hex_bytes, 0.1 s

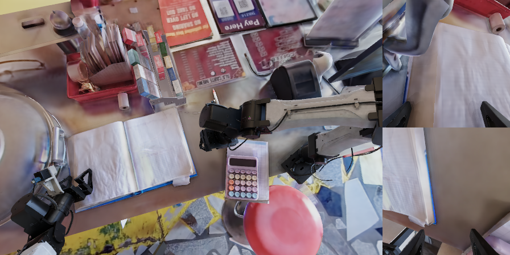R 56 687 153, -37 92 -10, 89 38 24, 59. L -397 733 53, 3 61 79, 91 -34 23, 89. Camera 910, -1 95 30, 100 1 0

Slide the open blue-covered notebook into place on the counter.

8008008008008008005D87F284481B8008008000D0
